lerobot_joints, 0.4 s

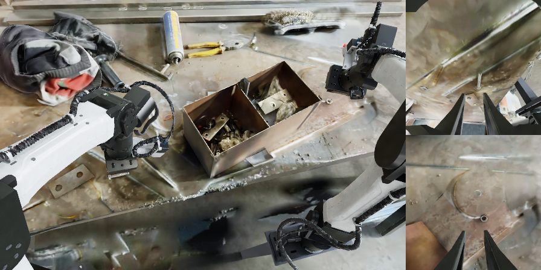R joints -30 103 74 -34 -3 -3, 375 -519 89, 42 -17 -89, -44 -90 -3, 31. L joints -39 112 85 -69 -11 48, 283 121 61, 4 21 -98, -100 -4 -4, 31. Camera 3 -6 700, 43 -14 -89, -23 -97 4
{"right_j1.pos": -30.4, "right_j2.pos": 102.7, "right_j3.pos": 73.6, "right_j4.pos": -34.4, "right_j5.pos": -3.5, "right_j6.pos": -3.1, "right_grip.pos": 32, "left_j1.pos": -39.2, "left_j2.pos": 112.1, "left_j3.pos": 84.7, "left_j4.pos": -68.7, "left_j5.pos": -10.6, "left_j6.pos": 47.9, "left_grip.pos": 33}

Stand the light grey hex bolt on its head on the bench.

{"right_j1.pos": -31.6, "right_j2.pos": 105.6, "right_j3.pos": 70.9, "right_j4.pos": -28.3, "right_j5.pos": -0.4, "right_j6.pos": -0.4, "right_grip.pos": 33, "left_j1.pos": -39.4, "left_j2.pos": 113.9, "left_j3.pos": 83.3, "left_j4.pos": -70.4, "left_j5.pos": -11.8, "left_j6.pos": 48.2, "left_grip.pos": 33}
